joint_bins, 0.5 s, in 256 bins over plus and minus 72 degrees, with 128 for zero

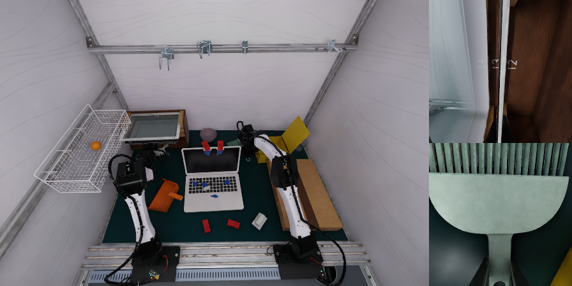R joints 16 148 131 -59 2 -9, 535 -150 16, 26 5 -96, 43 -90 7, 21. L joints 14 131 62 69 13 86, 570 411 117, 100 3 3, 3 -2 -100, 5. Camera -134 52 890, 66 0 -75, -1 -100 0

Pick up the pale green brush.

128 128 128 128 128 128 0 128 128 128 128 127 128 0
